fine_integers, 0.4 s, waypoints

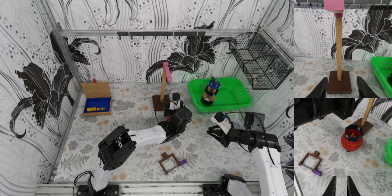R 213 -231 232, 51 62 -59, 77 -64 -1, 20. L 390 -61 250, 100 7 -7, 7 -100 1, 47. Camera -143 68 919, 63 0 -78, -1 -100 0
21318,-23056,23235,-22657,-10589,-11373,1963,39039,-6117,25031,-22715,-833,-21101,4669

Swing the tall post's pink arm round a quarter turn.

21320,-23062,23226,-22686,-10572,-11351,1886,41796,-5223,20286,-23406,-909,-19960,4686
